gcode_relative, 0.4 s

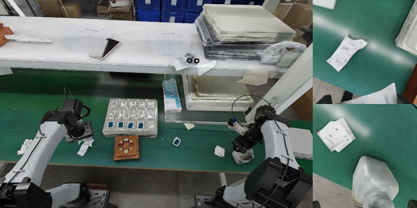R 247 -433 775, 7 -6 -100, 58 -81 8, 91. L 243 337 790, 21 9 -97, 43 -90 1, 64. Camera -69 -8 1466, 62 1 -79, 4 -100 2

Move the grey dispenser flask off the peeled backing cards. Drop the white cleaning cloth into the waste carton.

T1 G91 G1 X5.1 Y16.9 Z-10.9 A-1.5 B-1.7 C8.6 S91.7
T2 G91 G1 X-34.5 Y41.7 Z-1.1 A-0.1 B0.2 C16.1 S23.7
